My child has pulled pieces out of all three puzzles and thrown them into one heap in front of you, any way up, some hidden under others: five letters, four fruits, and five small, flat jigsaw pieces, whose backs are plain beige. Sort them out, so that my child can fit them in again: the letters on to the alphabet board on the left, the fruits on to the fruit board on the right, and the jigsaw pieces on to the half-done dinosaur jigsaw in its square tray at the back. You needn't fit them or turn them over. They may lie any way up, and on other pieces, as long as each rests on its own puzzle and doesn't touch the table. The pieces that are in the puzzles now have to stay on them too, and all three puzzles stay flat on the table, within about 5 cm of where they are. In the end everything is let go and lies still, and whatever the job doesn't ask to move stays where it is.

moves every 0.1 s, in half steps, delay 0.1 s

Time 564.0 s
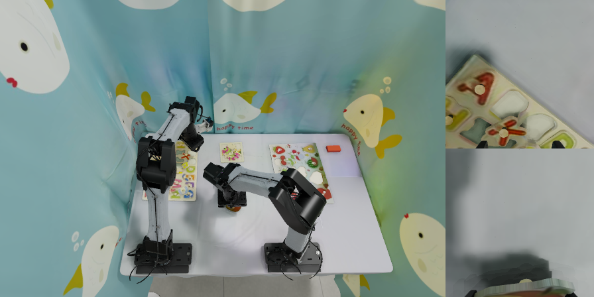C558 R511726323510599497599490502060 L470715384502600505567502426047

R507446509
R509448510
R509452511
R507456511
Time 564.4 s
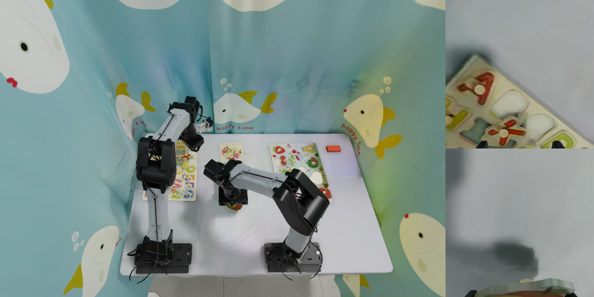C558 R513721324511599497599489500060 L470715384502600505567502426047

R507458511503496503490
R507458511502494505490
R505458510502494505490
R503462510504496506490
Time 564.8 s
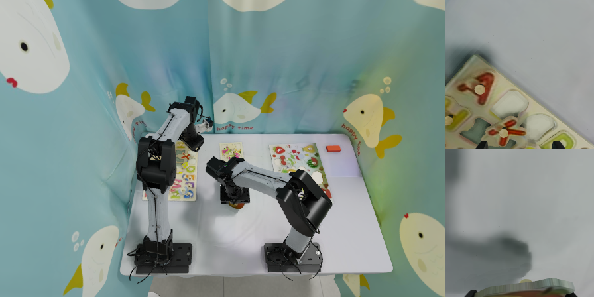C558 R515719325511599496599489500060 L470715384502600505567502426047

R497466508504496506490
R497470508503496503490
R497474508503496503490
R496474507503496503490
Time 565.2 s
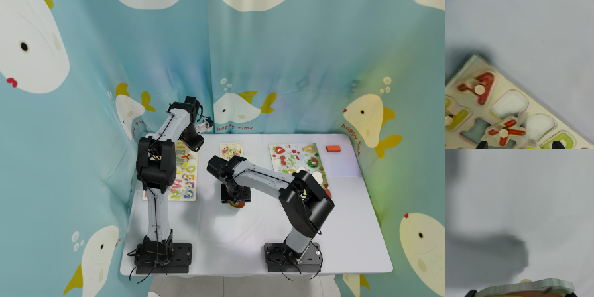C558 R515718325511599496599489500060 L470715384502600505567502426047

R496476507503496503490
R496478507503496503490
R499484504
R501492503
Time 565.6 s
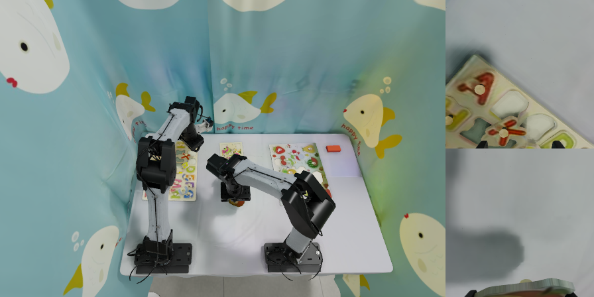C558 R514716325509600498600491502060 L470715384502600505567502426047

hold
hold
hold
hold
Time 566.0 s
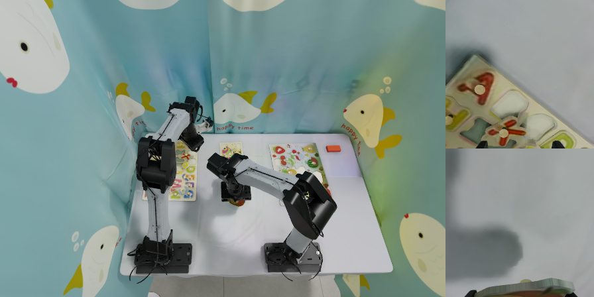C558 R515715326509600498600491502060 L470715384502600505567502426047

R526500509
R554502514501500503490
R580502519
R590506514
R584510514499494502490
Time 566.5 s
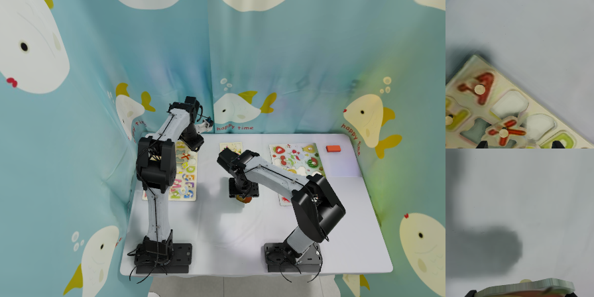C558 R525714329508600498600492499060 L470715384502600505567502426047

R581512515499492502490
R581512517499492502490
R579512517501490504490
R579512517501490504490
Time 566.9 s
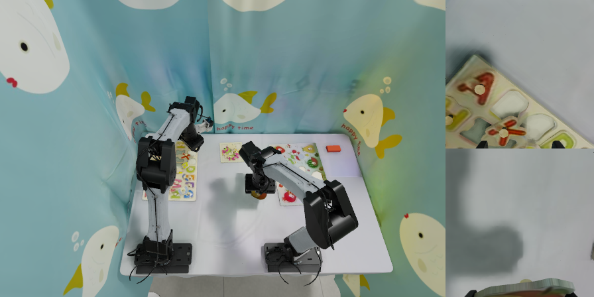C558 R539714333507600498600493497060 L470715384502600505567502426047

R580512515501488504490
R577512516501488504490
R574512517501488504490
R574514517501488504490
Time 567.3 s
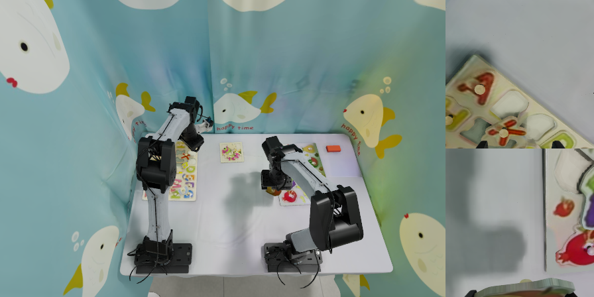C558 R556714336506600498600494496060 L470715384502600505567502426047

R573514517501488504490
R572514518500488506490
R571514520500486506490
R572514525500488506490
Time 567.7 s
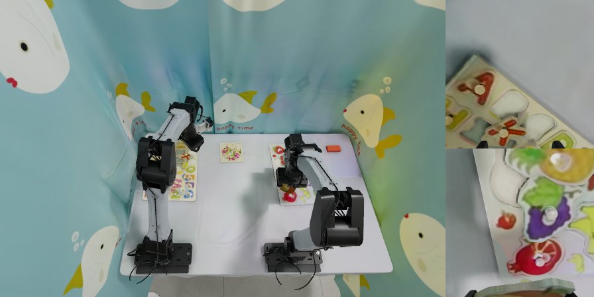C558 R568714337505600498600495496060 L470715384502600505567502426047

R571510533502488507490
R570510535502488507490
R570510535502488507490
R569518532501488509490
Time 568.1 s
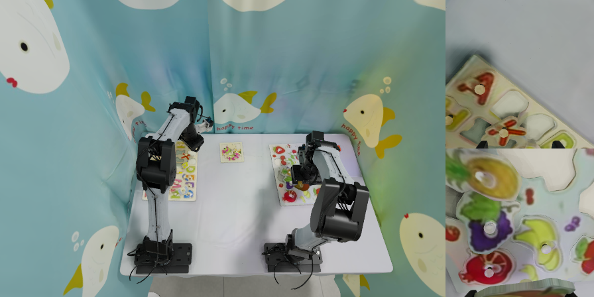C558 R582714341505600497600495497060 L470715384502600505567502426047

R569524532503490510490
R556548528503490510490
R544566526504490508490
R521566520504490508505
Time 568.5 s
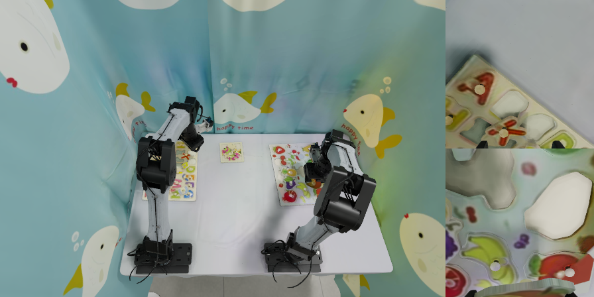C558 R594718343503600496600497498060 L470715384502600505567502426047

R505558516504492506500
R494544511504494506500
R490538505504496508500
R488532504502498507500
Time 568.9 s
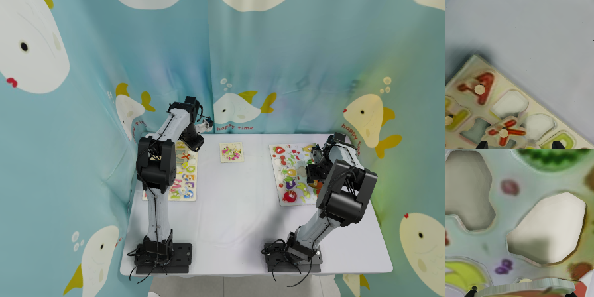C558 R596722345504600499600496502060 L470715384502600505567502426047

R487528502499500508500
R487526500499500508514
R485524499499500508510
R485512499499500508506
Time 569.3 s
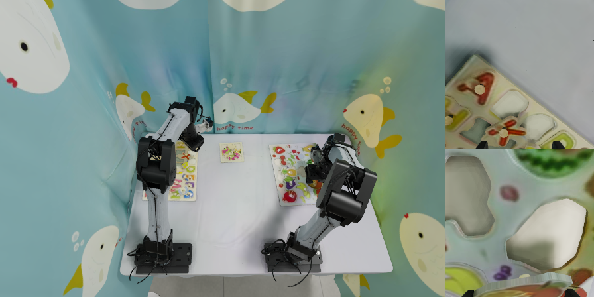C558 R596724346503600499600497502071 L470715384502600505567502426047

R488498498497500508500
R487472487498500506511
R484450478499500504511
R481434470501500503506
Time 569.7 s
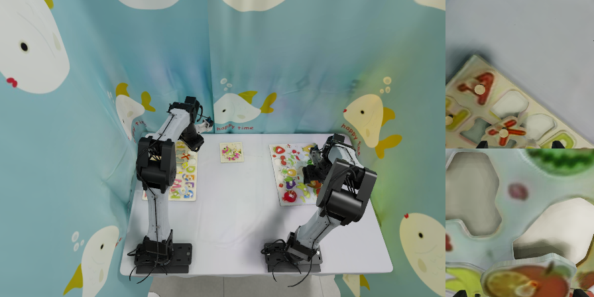C558 R594722344500600497600500502080 L470715384502600505567502426047

R480422466
R476426458
R473434450
R470440445
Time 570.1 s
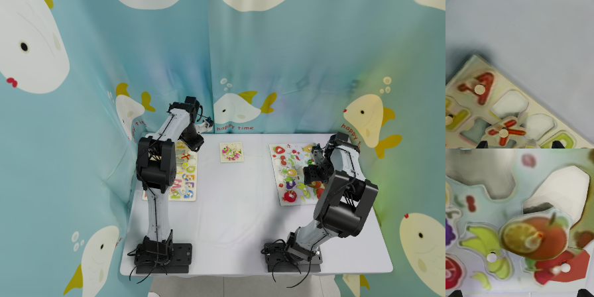C558 R592712340502600500600498502080 L470715384502600505567502426047

R468444440
R474464453494500504500
R480482466494500504500
R486496478494500504500
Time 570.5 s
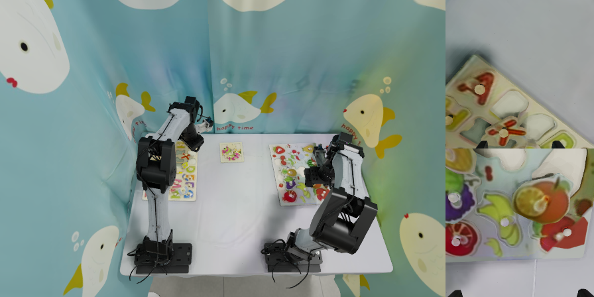C558 R590705334502600500600498502080 L470715384502600505567502426047

R488500485494500504500
R491500489
R491500489
R494500492
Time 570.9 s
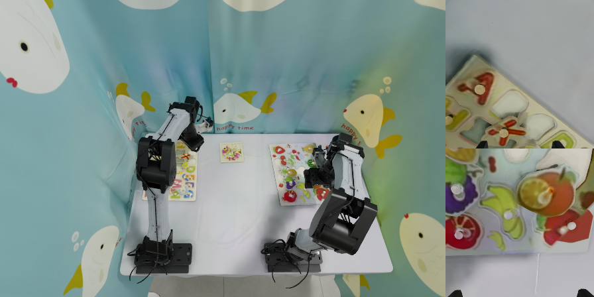C558 R589705333501600499600499502080 L470715384502600505567502426047

R494500494
R497498497
hold
hold
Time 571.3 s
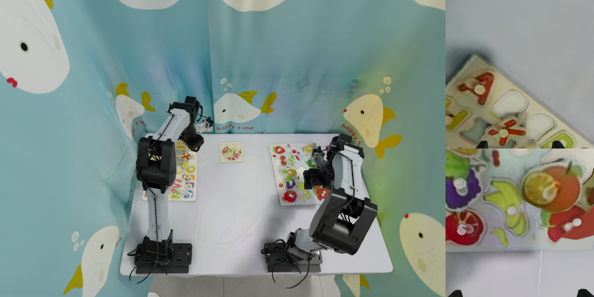C558 R589705332500600497600500502080 L470715384502600505567502426047

hold
hold
hold
hold
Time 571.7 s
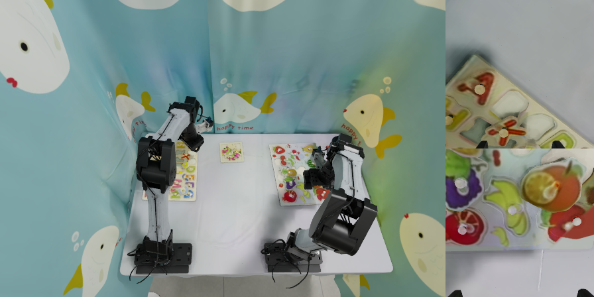C558 R589705332500600498600500502080 L470715384502600505567502426047

hold
hold
hold
hold
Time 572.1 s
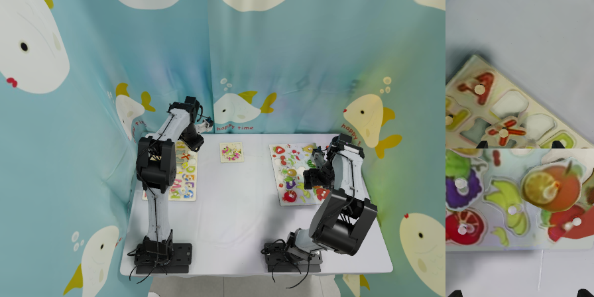C558 R589705332500600498600500502080 L470715384502600505567502426047

hold
hold
hold
hold
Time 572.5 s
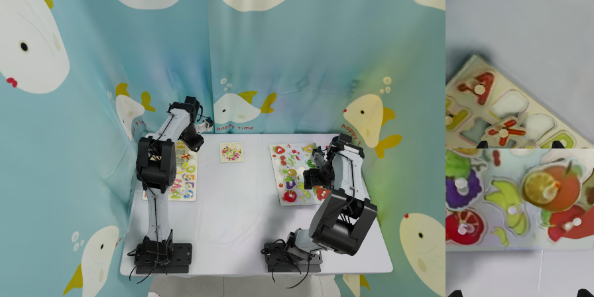C558 R589705332500600498600500502080 L470715384502600505567502426047

hold
hold
hold
hold
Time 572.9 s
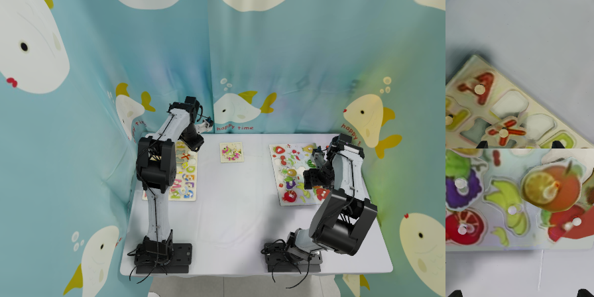C558 R589705332500600498600500502080 L470715384502600505567502426047

done
